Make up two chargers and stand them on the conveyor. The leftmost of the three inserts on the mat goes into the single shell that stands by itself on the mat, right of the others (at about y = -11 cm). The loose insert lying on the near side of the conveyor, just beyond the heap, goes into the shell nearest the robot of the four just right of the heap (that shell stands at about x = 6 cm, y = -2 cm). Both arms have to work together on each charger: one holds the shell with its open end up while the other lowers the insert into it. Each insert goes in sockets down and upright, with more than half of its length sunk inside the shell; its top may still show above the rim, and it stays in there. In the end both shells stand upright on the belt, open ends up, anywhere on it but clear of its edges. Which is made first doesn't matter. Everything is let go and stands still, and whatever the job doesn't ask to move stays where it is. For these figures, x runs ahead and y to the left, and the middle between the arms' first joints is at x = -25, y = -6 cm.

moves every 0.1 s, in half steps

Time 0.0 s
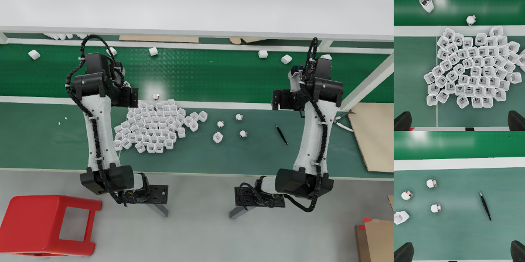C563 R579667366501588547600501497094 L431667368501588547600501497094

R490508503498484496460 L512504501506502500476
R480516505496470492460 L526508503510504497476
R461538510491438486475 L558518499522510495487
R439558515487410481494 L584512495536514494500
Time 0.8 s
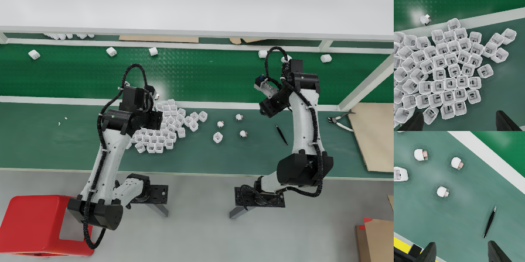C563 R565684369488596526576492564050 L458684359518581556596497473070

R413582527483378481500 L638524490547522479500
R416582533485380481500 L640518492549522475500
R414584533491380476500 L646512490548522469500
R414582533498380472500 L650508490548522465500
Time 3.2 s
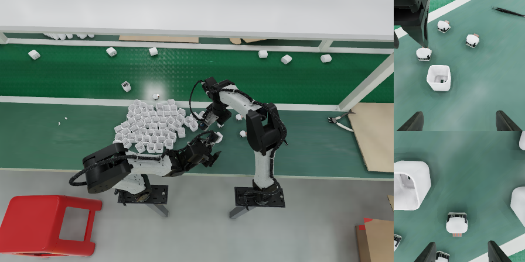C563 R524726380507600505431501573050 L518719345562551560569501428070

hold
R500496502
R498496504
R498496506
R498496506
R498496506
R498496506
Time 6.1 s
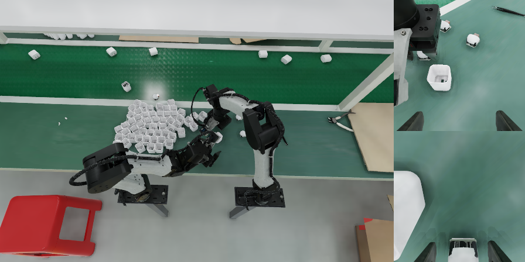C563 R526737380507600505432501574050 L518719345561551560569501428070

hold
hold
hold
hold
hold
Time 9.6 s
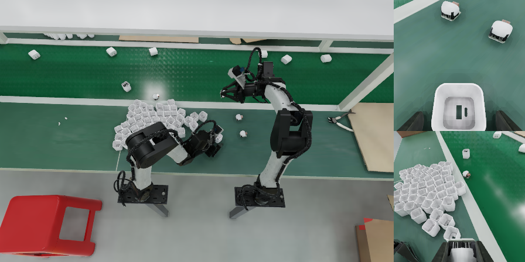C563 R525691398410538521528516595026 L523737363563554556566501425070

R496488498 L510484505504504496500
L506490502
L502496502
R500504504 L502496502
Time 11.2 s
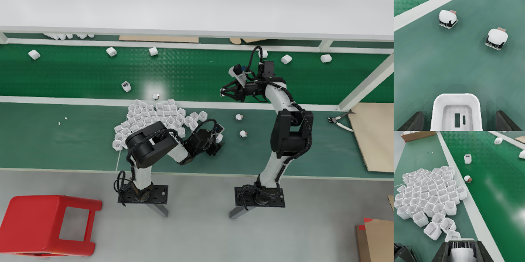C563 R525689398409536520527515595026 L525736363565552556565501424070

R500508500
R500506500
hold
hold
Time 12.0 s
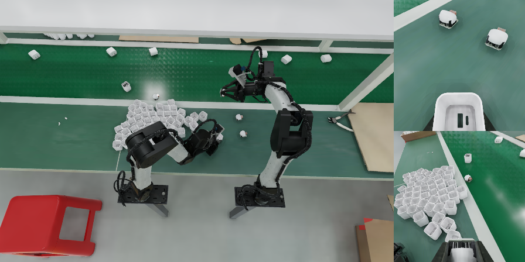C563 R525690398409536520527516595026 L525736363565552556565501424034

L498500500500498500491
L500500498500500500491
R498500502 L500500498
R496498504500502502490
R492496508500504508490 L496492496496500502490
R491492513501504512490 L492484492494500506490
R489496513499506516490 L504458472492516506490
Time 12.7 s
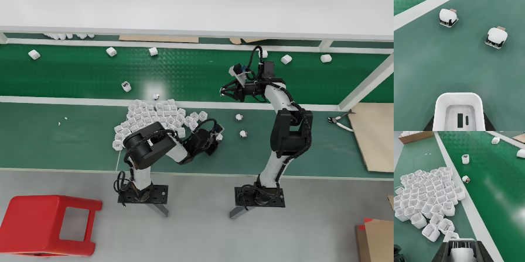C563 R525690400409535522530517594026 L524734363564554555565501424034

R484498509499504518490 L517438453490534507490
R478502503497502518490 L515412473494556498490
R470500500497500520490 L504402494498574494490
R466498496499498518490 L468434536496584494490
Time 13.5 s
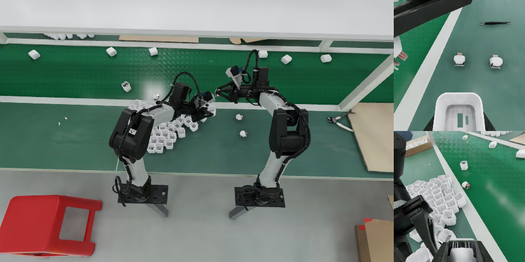C563 R520694402407528525532525591026 L515712388587548515517501401034

R476502495502496508490 L467526516479584483490
R480506495502496506490 L476516505481572483490
R484508495502496506490 L480514501479560483490
R484508493 L484516501479546485490
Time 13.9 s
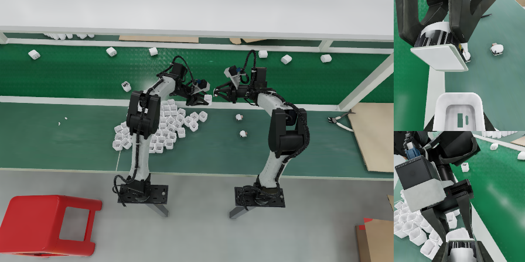C563 R518694402407527524531526592026 L512712402589545489485506401034

R486508493 L488518507481534485490
R485506491 L491518484477522487490
R488506493 L492518466473514489490
R490506493 L495516454469508492490
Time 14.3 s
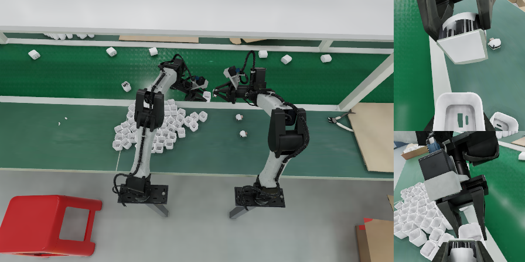C563 R517694402407526524531526592026 L511713406588544481475509404034

R490504493 L498512464471504492490
R492504492 L500514472473502491490
R491504490 L501514476476502493490
R492502492 L501516478476502495490
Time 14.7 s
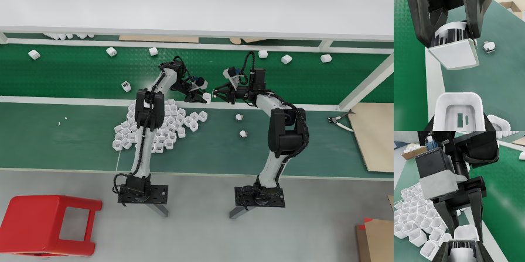C563 R517695401406526524531526592026 L511713403588541477473505404034

R494498494 L499512484482500497490
R496494498 L499502488488500499490
R498496498 L500494494
L498496496
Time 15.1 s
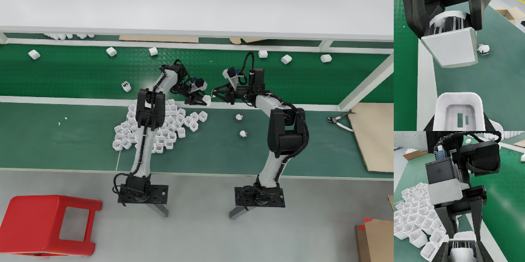C563 R516695401406525523529525592026 L511715402589538474473498404034

hold
hold
hold
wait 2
R482508503494502502490
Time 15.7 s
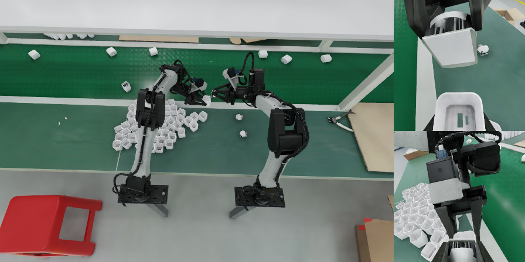C563 R516695401406524523529525592026 L511715401589538474473498404034

R464514508490504505490
R453520513490504501490
R455524521494504496490
R475518525498508496490
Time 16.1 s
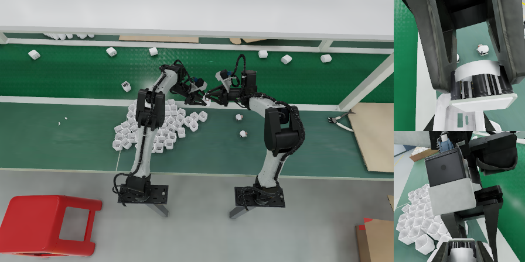C563 R508699399405524518526532591026 L511715401589538474473498404034

R490512529502510496490
R496506530506510496490
R499510526508510496490
R501514522506508496490
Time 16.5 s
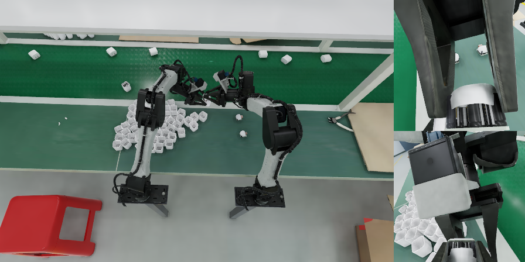C563 R506700400405525519527532591026 L511715401589538474473498404034

R503514522506508496490
R507516522504508496490
R507518522508506494490
R507518522513504489490
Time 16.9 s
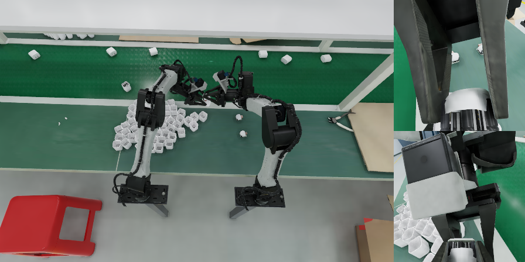C563 R506701401405524519526530592026 L511715401589539474473498404034

R507518516523504485490
R507520512531502480490 L502494502
R506524508535502478490 L502494502
R506526504535502476490 L502494502
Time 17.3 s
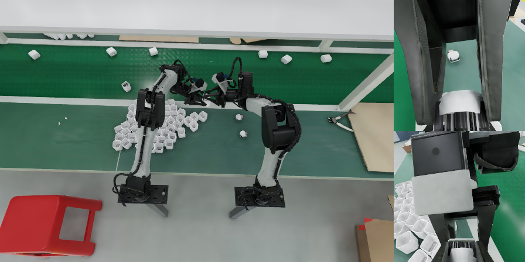C563 R506703402406526521526515595026 L510715402588539474473498404034

R506524502523502481490 L502494500
R506520500513504485490 L502492500
R504510500507504490490 L502494500
R504506502504504492490 L502496500
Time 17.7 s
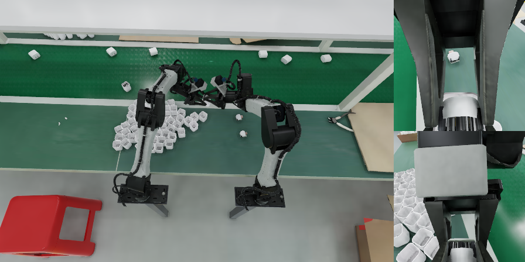C563 R506705402407529523526508596026 L511715402589539474473498404034

R504502502502504494490 L502496500
R504500502502504494490
R504498502502504496490
R504498502502504496490
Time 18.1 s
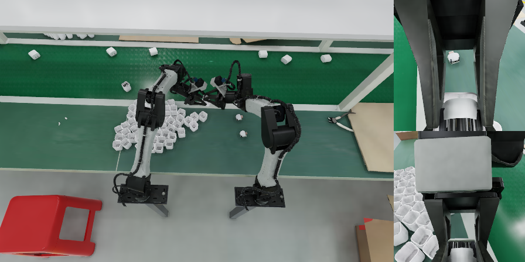C563 R506706402407530523526506596027 L511715402589538474473498404034

R504498502
R504498502
hold
hold
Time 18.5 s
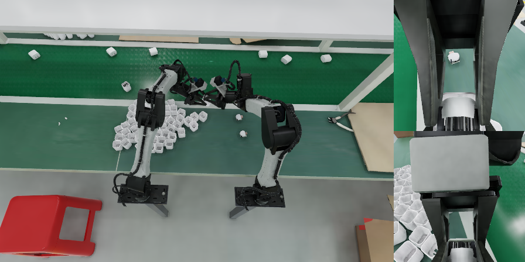C563 R507706402408531525528506596027 L511715402589538474473498404034

hold
hold
hold
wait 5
R500496500500500500516
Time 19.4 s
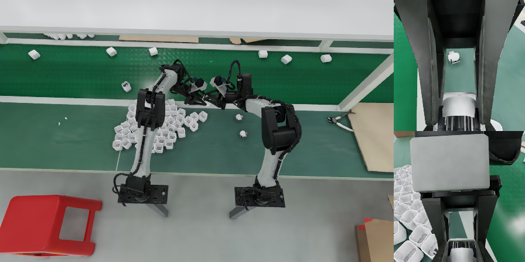C563 R507706402408531525528506596028 L511715402589538474473498404034

R500498500500500500516
R500498500500500500512
hold
hold
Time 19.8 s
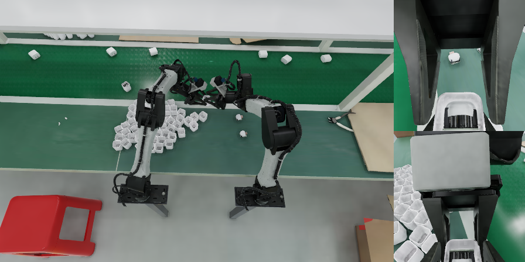C563 R507706402408532525528506596041 L511715402589538474473499404034

hold
R516490499
R534482500500504500500
R554482499502528492500 L502502528502484502490
R568486500503552486500 L501504558506470506490
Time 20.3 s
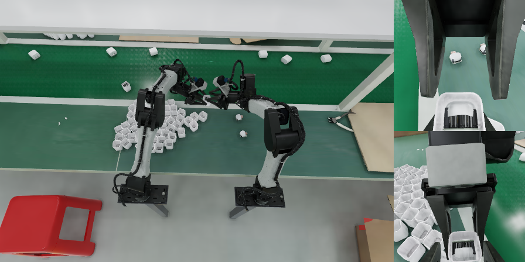C563 R511705400411534530534507594041 L511715403589538477476497403034

R547520453495576478500 L494500601507436512490
R522544421493590474500 L482496641511408517490
R478542387499580482500 L474496648509392520490
R447518385509568489500 L469494658511384517490
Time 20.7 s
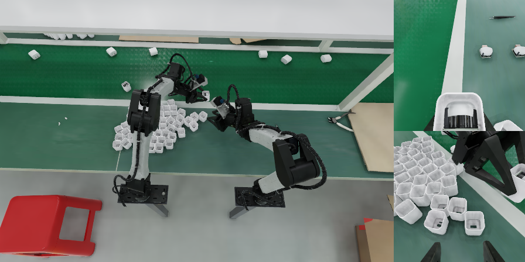C563 R512713380428549549559506581041 L510717411589546501504494400034

R448524437514552495500 L474506650511398513490
R457542482510544497500 L484516641513414509490
R477550523504538498500 L489534629516438505490
R488550531502530498500 L496560612514456505490
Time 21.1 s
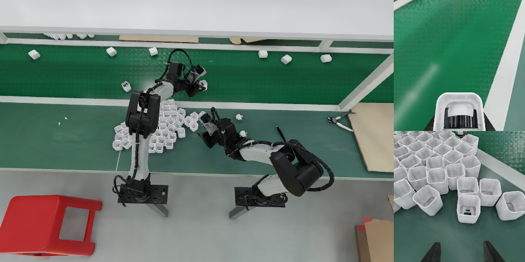C563 R502722366438554557569501573041 L506717427578550537544497410034

R492520531506522502500 L495590588508470506490
R494500528508516506500 L496602564506478506490
R495490524510512507500 L494584544506484506490
R497492520508508506500 L496566536510488505490
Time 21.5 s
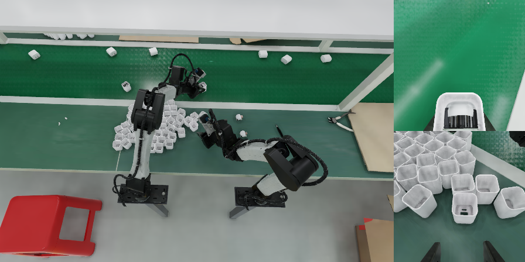C563 R502725367443555561573501568041 L506729434574551543552496415034

R497496518506508506500 L496558530510490505490
R497498516506506504500 L495562526508490506490
R497498514506506504500 L495560522506490506490
R497494510504504504500 L495556520504490508490
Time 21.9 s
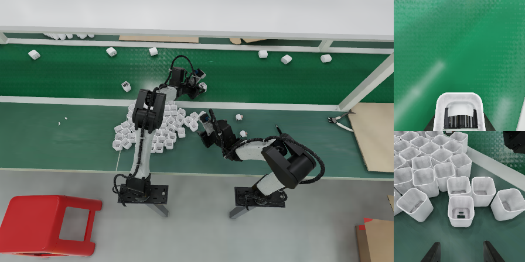C563 R502725369444553563575500567041 L506731435574550544552497415034

R496494506 L495550518504490508490
R498496502 L495548518504490508490
L495548518504492508490
L495546516504492506490
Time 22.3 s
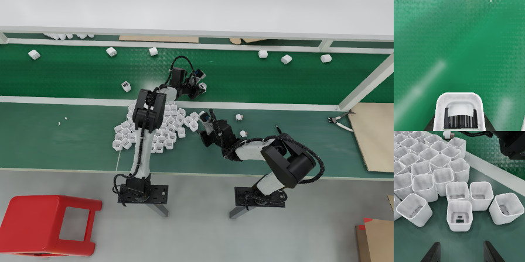C563 R501724370443551565575500566041 L506733436573551545554498416034

L497540514504492506490
L499520510504494504490
L500508506
L500508500
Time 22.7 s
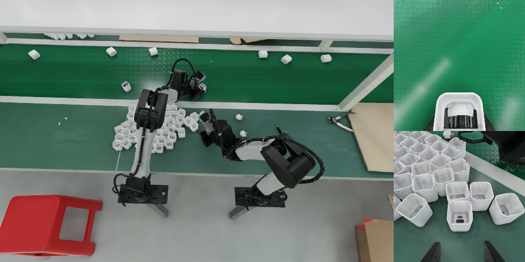C563 R501724370443551565575500566041 L506736438571551548556501417034

L500506498
L500506496
L500506496
L500506496
L500506496
L500506496
L500506496
L500506496
L500506496
L500506496
L500506496
L500506496
L500506496
L500506496
L500506496
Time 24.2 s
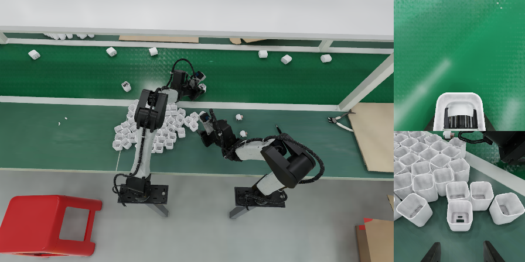C563 R501724370443551564575500566041 L506736438571551549556501417034

R500502500500500498528 L500504496498502500537
R500502500500500498528 L500506496498502500537
R500502500500500498515 L500502498500502500523
L502490502
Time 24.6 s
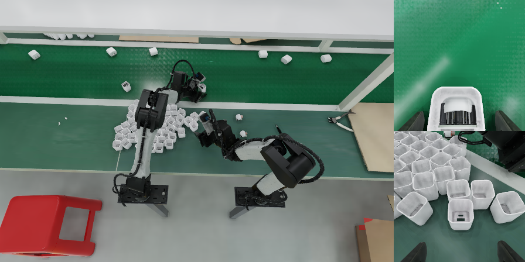C563 R501725369444552564575500566069 L505739437571552548556500417069

L500488502
L500488502
L494478496
R500496502 L485468489
R500496502 L471454486498496500500
R500496502 L457440482494490500500
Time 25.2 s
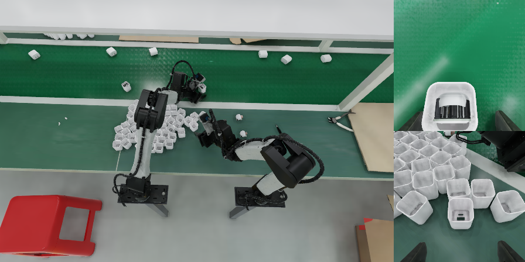C563 R501725369444553564575500566069 L505738435571553547556499417069

R500496502 L439432487488470503500
R498496502 L420426497482452503500
R498496502 L404428499474426507500
R498496504 L398430500469406510500
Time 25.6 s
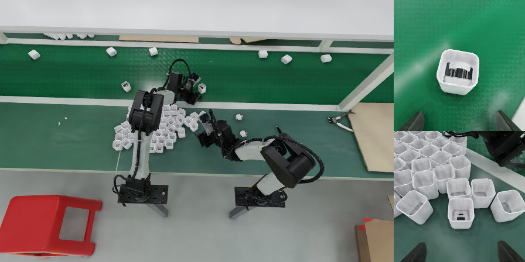C563 R501725369444553564575500566069 L496736430559563551571489431069

R500496504 L393434490463392512500
R500496504 L393438482459384512500
R500496504 L396438470457380514500
R500496504 L400438462457378516500
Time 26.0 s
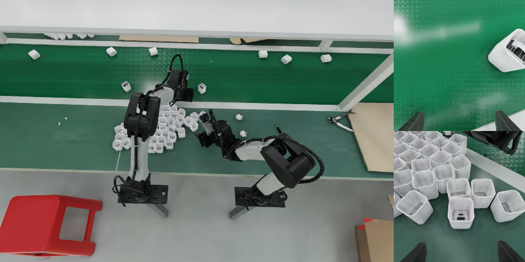C563 R501725369444553564575500566069 L483734426525581553596484478069

R500496502 L400422464459378520500
R500496502 L398410460461378522500
R500496502 L406412473465380514500
R500496502 L417436481464382508500
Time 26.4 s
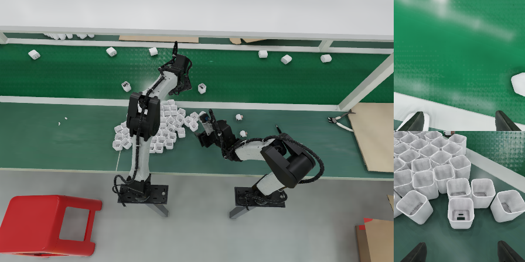C563 R501725369444553564575500566069 L475719426496589545593488533069

R500496502 L416482473462382494500
R498496502 L406504459461380484500
R498496502 L393512444463380476500
R498496502 L385504448466376470500
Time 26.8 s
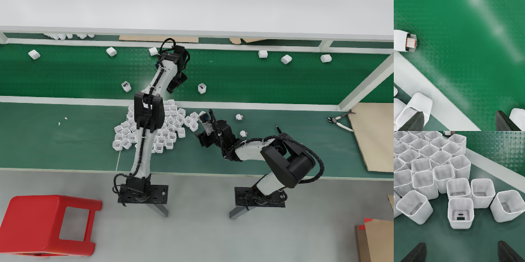C563 R501725369444553564575500566069 L466719426487596525561488578069

R498496502 L391504454472380464500
R498496502 L406504459476382461500
R498496502 L416506461476392463500
R498496502 L422506468480400465500
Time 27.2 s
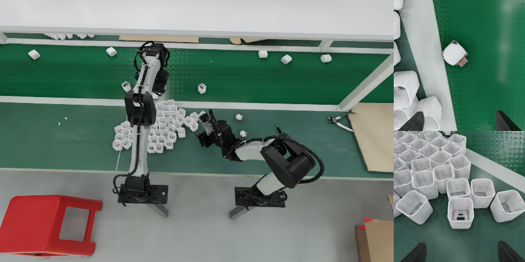C563 R501725369444553564575500566069 L451721423497599510507490599069

R498496502 L429514476482416471500
L433522480483428475500
L447530487483448483500
L461532490485464489500
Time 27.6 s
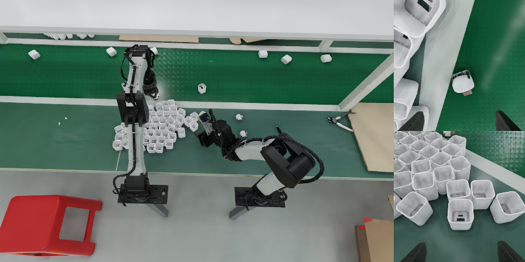C563 R501725369444552564575500566069 L441725423506600505473497596069

L477516489490478495500
L487498487492486496500
L487490487496490500500
L485490487496494500500
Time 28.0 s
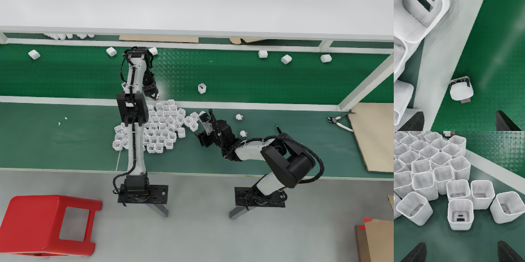C563 R501724369444552564575500566069 L441728423508600503468500595069

L485492485494494500500
L483486489498494502500
L483484491
L487486491
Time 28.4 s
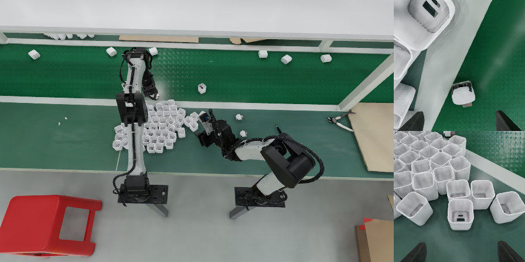C563 R501724369444552564575500566069 L440728422509600502466501594069

L491488490
L498486494
L500488496
L500488498
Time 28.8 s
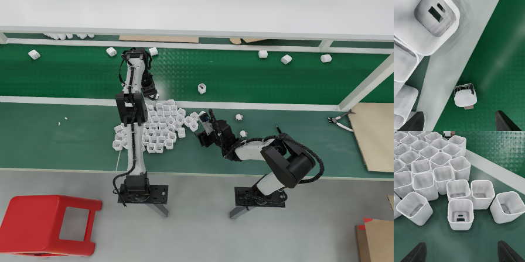C563 R501724369444552564575500566069 L439728421509600501465502594069

L500488500
L500488500
L500488500
L500490502
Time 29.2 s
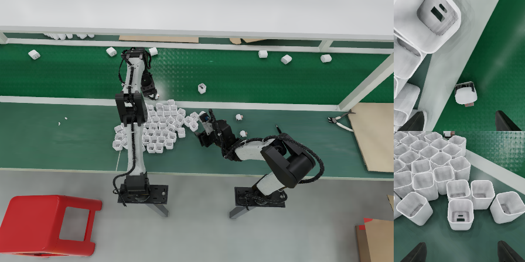C563 R501724369444552564575500566069 L439727421509600501465502594069

hold
hold
L500504502
L500504502
L500504502
L500504502
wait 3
R492510508 L502516508500500500480
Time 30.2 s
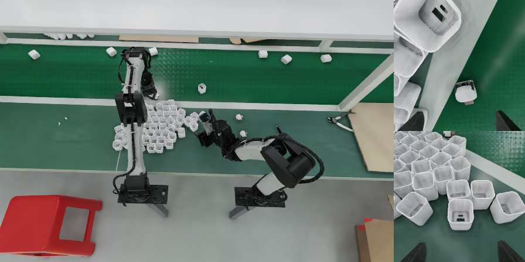C563 R501724369444552564575500566069 L439726421508600501465502594065

R483520517502500502500 L503530516502500500480
R477534523 L503542520504500500490
R475538525 L503552524
R473526526 L505558518
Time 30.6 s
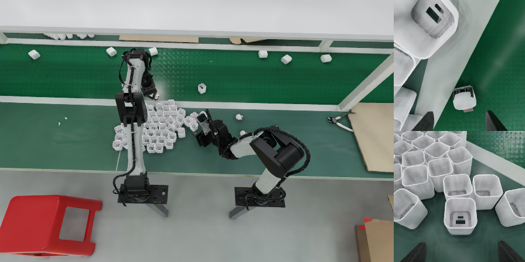C563 R499731372445554563575500566069 L439729422508600502465501594050

R472512528506500506500 L503550518
R473506526506500506500 L504552508500500500500
R475510523 L504542506500500500500
R477516519 L505524510
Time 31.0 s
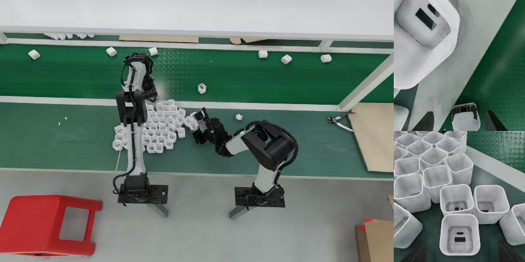C563 R495733377444552564575500566069 L439736421508600500465503594050

R479520517500500500500 L505514512
R486516509 L505510510
R490508503 L504510508
R496508496 L504510508
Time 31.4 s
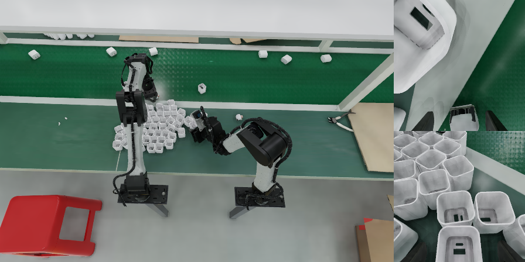C563 R493734379444552565576500566069 L439736422508600501465502594050

R496510496 L504510508
R496510496 L504508506
R496510496 L504508504
R498508496 L504508502
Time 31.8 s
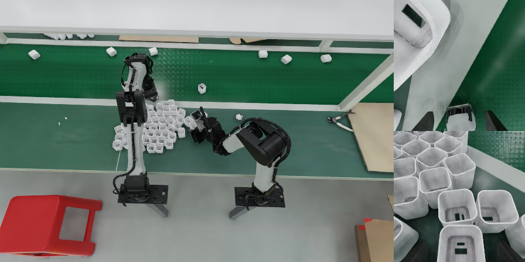C563 R493735378444552564575500566069 L439736423508600502465501594050

R498504498 L504508500
L504508498
L502508498
L500506496
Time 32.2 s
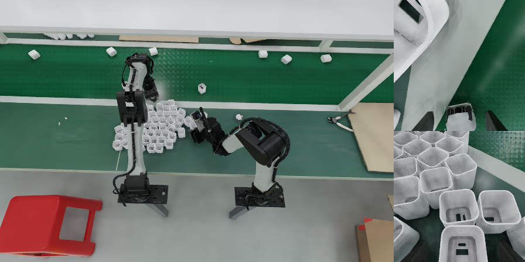C563 R493735378444552564575499566069 L440737423508600502465501594050

L500506498
L500506498
L500506498
L500504498
L500504498
L500504498
L500504498
L500504498
L500504498
L500504498
L500504498
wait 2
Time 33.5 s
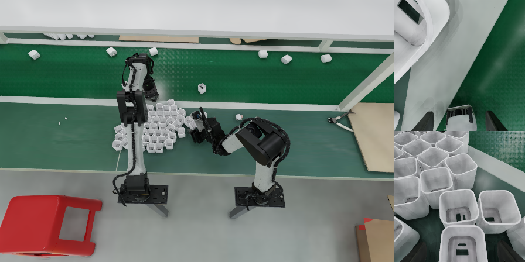C563 R493735378444552564575499566069 L440737423508600502465501594050

hold
hold
R502502500500500500460 L500500498500500500468
R502502500500500500460 L500500498500500500468
R502502500500500500474 L500500498500500500484
